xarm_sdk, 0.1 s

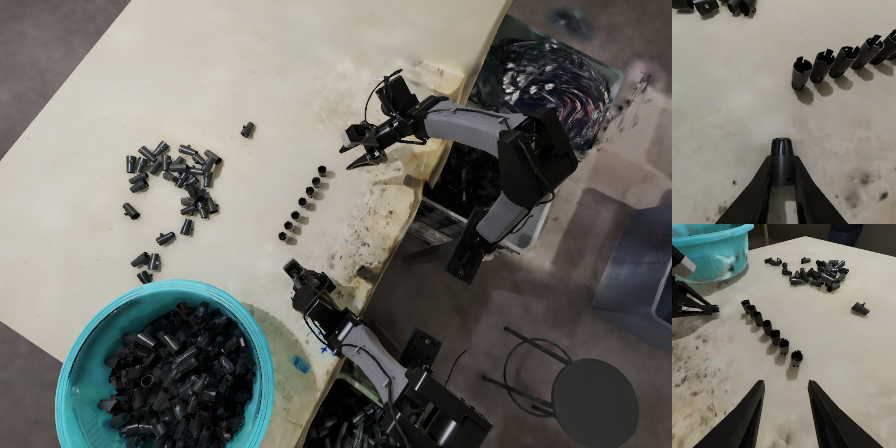R 413 -201 110, 54 67 -51, 78 -63 -1, 46. L 369 116 29, 66 -25 -71, -35 -94 0, 22. Camera 288 80 848, 9 -15 -98, -87 -50 0
right.set_servo_cartesian([412.6, -201.2, 110.4, -178.4, -59.1, 49.5])
right.set_gripper_position(429)
left.set_servo_cartesian([369.2, 116.4, 29.2, 179.7, -45.2, -20.0])
left.set_gripper_position(201)

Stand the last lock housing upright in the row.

right.set_servo_cartesian([412.7, -201.2, 110.2, -178.4, -59.1, 49.6])
right.set_gripper_position(430)
left.set_servo_cartesian([342.2, 127.7, 33.3, 182.6, -31.2, 0.6])
left.set_gripper_position(92)
